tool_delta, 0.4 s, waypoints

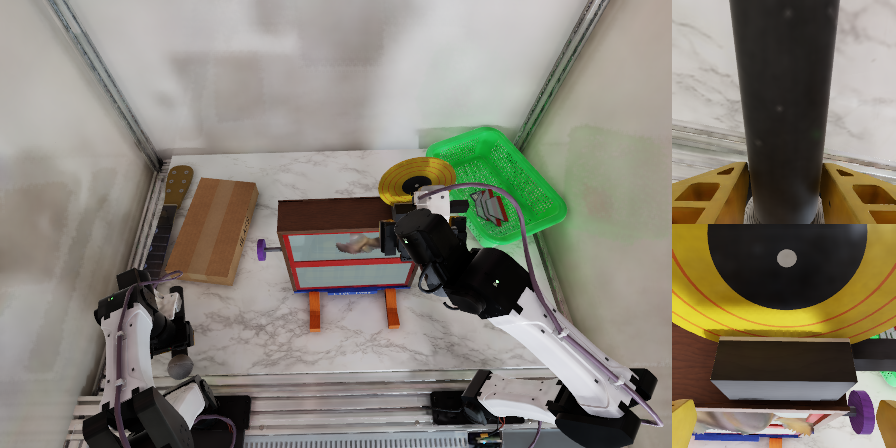R 144 620 380, -4 55 83, 100 -2 6, 92. L -373 896 230, 1 100 -2, 97 -1 25, 33. Camera 986, -1 85 52, 100 1 0

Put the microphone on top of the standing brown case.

R519546466499503500501 L523505450510516522486
